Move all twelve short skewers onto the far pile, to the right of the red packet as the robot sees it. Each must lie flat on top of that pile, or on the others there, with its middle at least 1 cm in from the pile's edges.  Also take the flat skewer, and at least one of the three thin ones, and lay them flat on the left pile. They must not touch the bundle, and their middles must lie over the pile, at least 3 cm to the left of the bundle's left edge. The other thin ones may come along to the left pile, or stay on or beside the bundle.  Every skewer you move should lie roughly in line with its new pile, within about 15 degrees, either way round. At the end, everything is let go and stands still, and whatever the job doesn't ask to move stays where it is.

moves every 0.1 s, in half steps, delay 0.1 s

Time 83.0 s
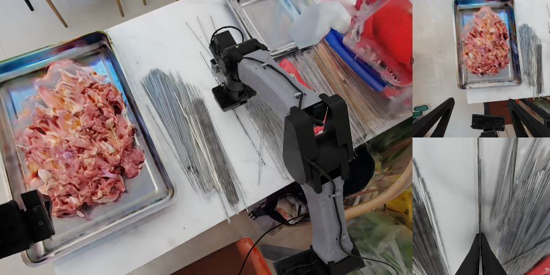C571 R520687339501600505590497544003 L427615259484589543594500534092

hold
hold
hold
hold
hold
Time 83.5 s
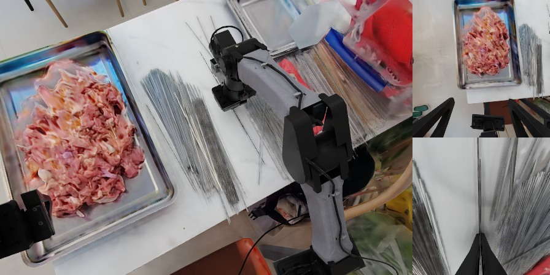C571 R519687340501600505590497544003 L427615259484589543594500534092

hold
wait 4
R495502504
R492502511
R489502519
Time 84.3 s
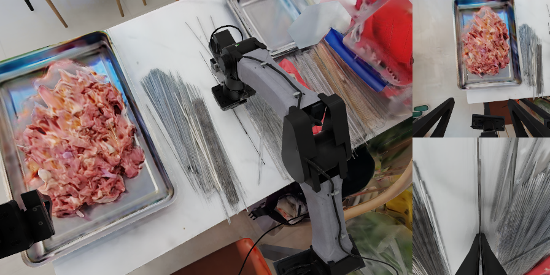C571 R519687340501600504590498544003 L427615259484589543594500534092

R487502524
R486502526
R485502529
R481490516
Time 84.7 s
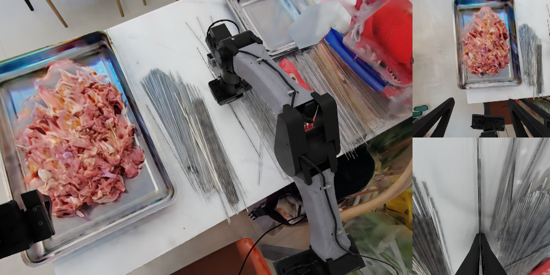C571 R517687344500600504590498544003 L427615259484589543594500534092

R475480503501502497500
R474452486
R476426476
R479410470504502498500
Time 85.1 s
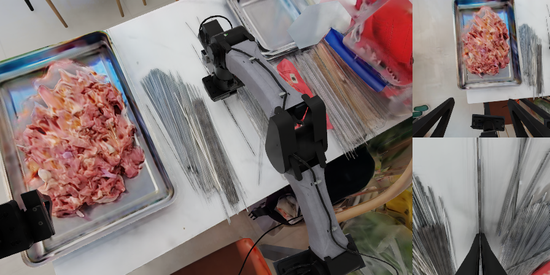C571 R512686346500600504590499544003 L427615259484589543594500534092

R482410466506502499500
R486410460506504499500
R483392464511504504500
R469396457511504506500
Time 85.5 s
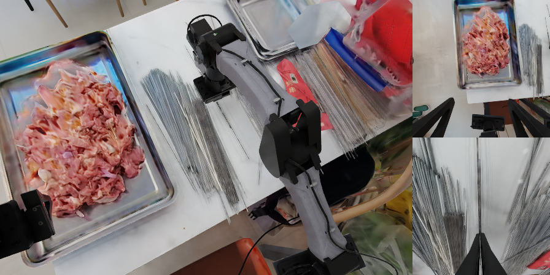C571 R507681341500600502590499544003 L427615259484589543594500534092

R454412449512504507500
R453434447510506507500
R446450446508506507500
R440452453511508510500
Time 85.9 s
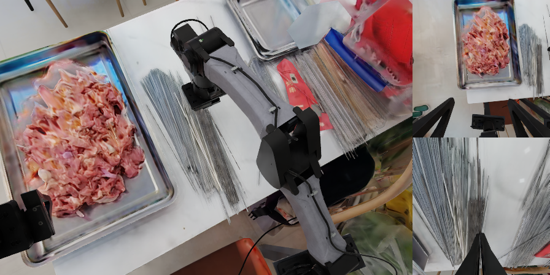C571 R500676332500600501590499543003 L427615259484589543594500534092

R448446469514508511500
R442444470516508515500
R436444468517508517500
R456444481516508515500
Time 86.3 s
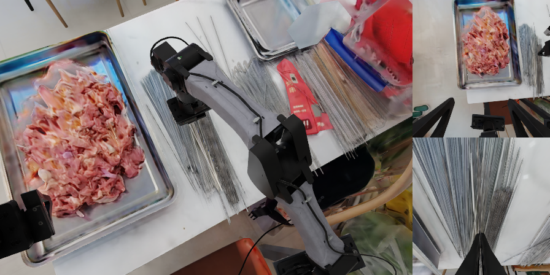C571 R491678323501600499591500542003 L427615259484589543594500534092

R464470488512506512500
R473490499511506508500
R478504501509506505500
R483502506509504505500
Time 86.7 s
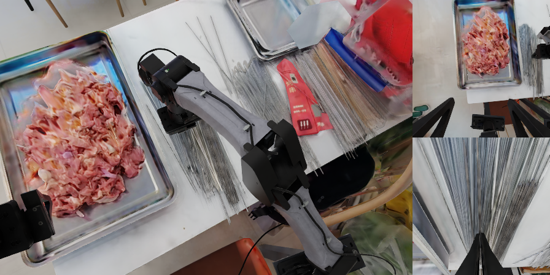C571 R486680318500600499592501540003 L427615259484589543594500534092

R486514507508502503500
R491524509505500502500
R494530511
R494522511505500502500
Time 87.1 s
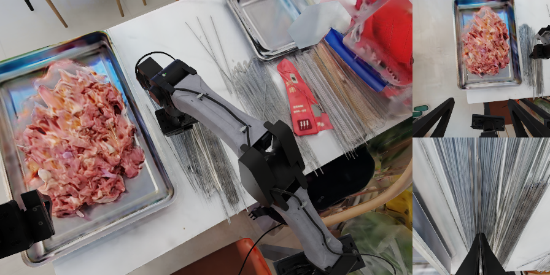C571 R484682318499600499592501539003 L427615259484589543594500534092

R494516511505500502500
R496514511505500502500
R496516511505500502500
R504510514506500499500
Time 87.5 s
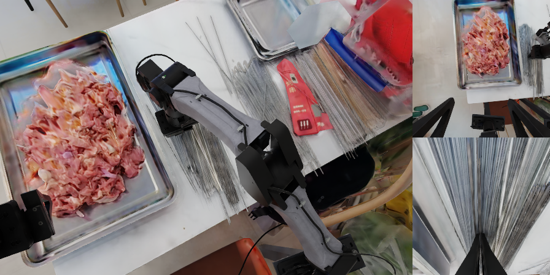C571 R484684318499600499592501539003 L427615259484589543594500534092

R512504516507498497500
R512504516507498497500
R512504516506498499500
R509504515506498499500
R507504514506498499500
R508504512506498499500
R506504513506498499500
R506504513506498499500
R508504512506498499500
R508504512506498499500
R507504510506498499500
R508504512506498499500
R508504512506498499500
R508504512506498499500
R508504512506498499514
R508504512506498499506
R510504511507498497500
R515506513506498495500
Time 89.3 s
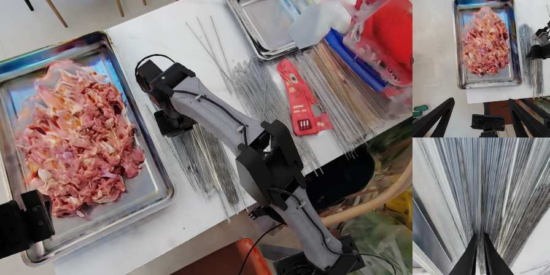C571 R483684318497600499592503539011 L427615259484589543594500534092

R512504512506498495500
R512504512506498495500
R512504512506498495500
R512462512511498499500
R514420511512498503500
R523398502516500501500
R532378498518500500500
R540358492529502506500
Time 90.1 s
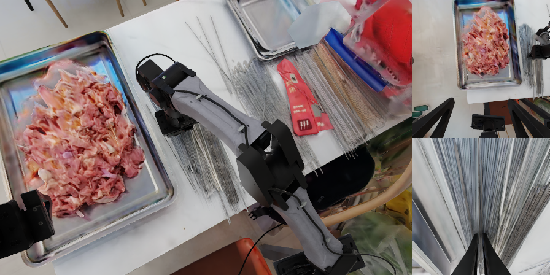C571 R484682318498600500592502539009 L427615259484589543594500534092

R542354487540504514500
R552372480543504517500
R548386493548506522500
R540404501546504523500
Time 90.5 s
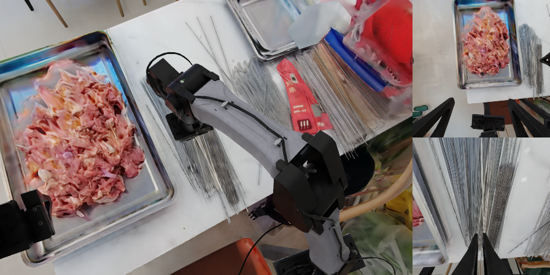C571 R494669312497600509592499539009 L427615259484589543594500534092

R533418504543504522500
R516430515535504519500
R512432516534504517500
R512434516532502516500
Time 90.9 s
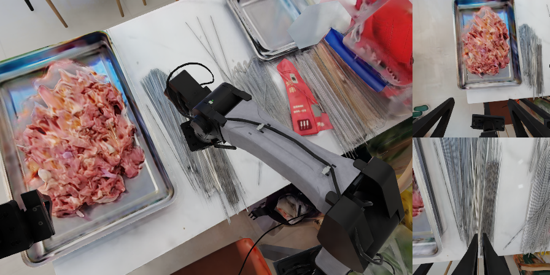C571 R500664308492598520592499539009 L427615259484589543594500534092

R515438513528502513500
R511434515528502513500
R509434515528502513500
R509448514523502511500
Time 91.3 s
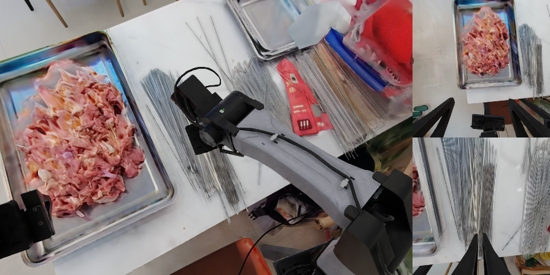C571 R503662307490596525592499538009 L427615259484589543594500534092

R504456514518500509500
R499464516512500507500
R498470514511500506500
R497474512509500505500
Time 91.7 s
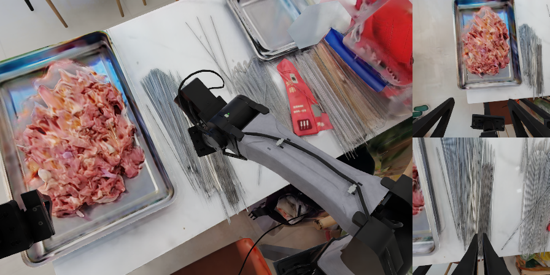C571 R504662306490596527592499538009 L427615259484589543594500534092

R497478512507500506500
R497478512507500506500
R497476512509500505500
R497476512509500505500
R497476512509500505500
R497476512509500505500
R497476512509500505500
R497478512507500506500
R497478512507500506500
R496478511507500506500
R496478511507500506500
R495478509507500506500
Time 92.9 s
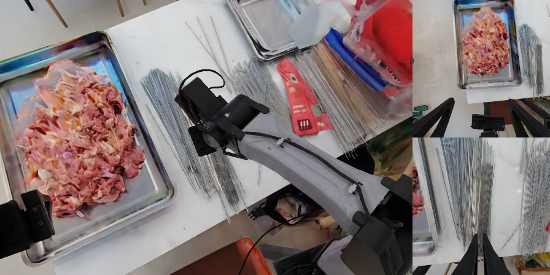C571 R504662306490596527592499539009 L427615259484589543594500534092

R495478509507500506500
R495478509507500506500
R495478509507500506500
R495478509507500506500
R497480508506500504500
R499480507506500504500
R498482505506502504500
R498484505
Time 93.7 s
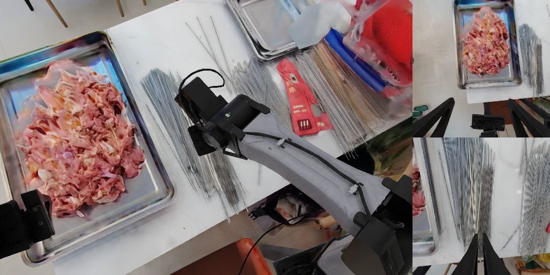C571 R503661307489595528592500539009 L427615259484589543594500534092

R500484504
R500486504
R502486504
R502488504
R502488504
R502488504
R502488504
R502488504
R502490504
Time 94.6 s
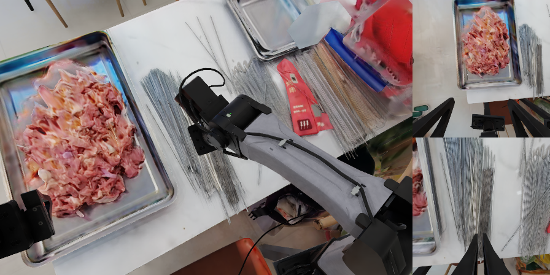C571 R503660307488595529592500539009 L427615259484589543594500534092

R501494502
hold
hold
hold
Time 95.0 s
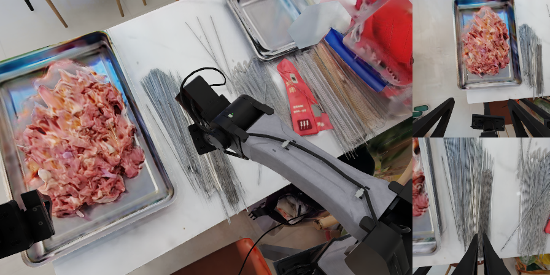C571 R503659307488595530592500539009 L427615259484589543594500534092

hold
hold
hold
hold
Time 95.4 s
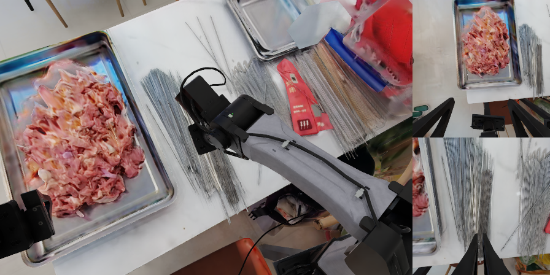C571 R503659307488595530592500539009 L427615259484589543594500534092

hold
hold
hold
hold
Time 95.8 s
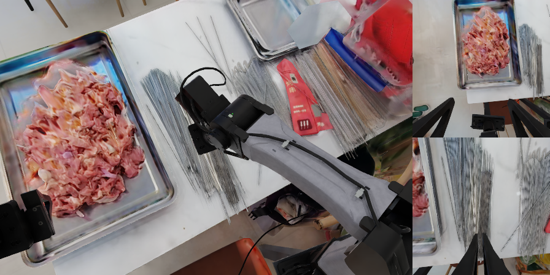C571 R503659307488595530592500538009 L427615259484589543594500534092

hold
hold
hold
hold
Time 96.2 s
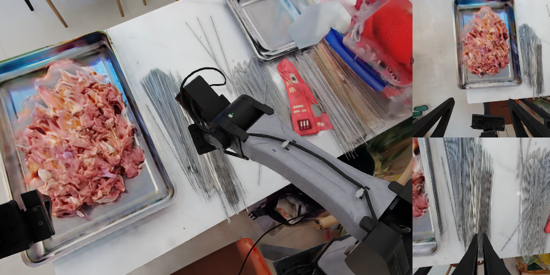C571 R503659307488595530592500538009 L427615259484589543594500534092

done
